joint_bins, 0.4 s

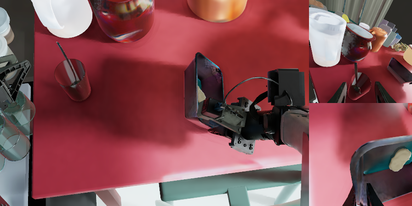R joints -8 98 41 -13 -46 -72, 320 -104 39, 34 67 -66, 93 -35 12, 17. L joints 33 107 69 -3 73 20, 443 269 197, 70 -69 -19, -62 -71 33, 45. Camera -4 -4 866, 43 2 -90, -11 -99 -8

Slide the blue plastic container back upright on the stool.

127 129 128 129 126 128 0 128 128 128 128 128 128 124
